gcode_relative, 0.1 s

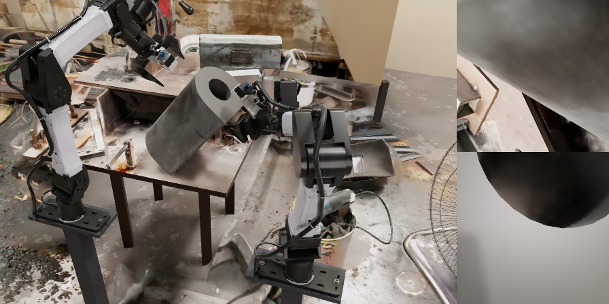R 302 -59 214, 37 87 -33, 92 -30 25, 83. L 337 150 315, 38 -50 -78, -69 41 -60, 92. Camera -707 -382 845, 77 27 -57, 33 -95 0

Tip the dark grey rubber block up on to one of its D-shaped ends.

T1 G91 G1 X-0.1 Y0.9 Z2.6 A1.0 B-0.1 C0.4 S82.2
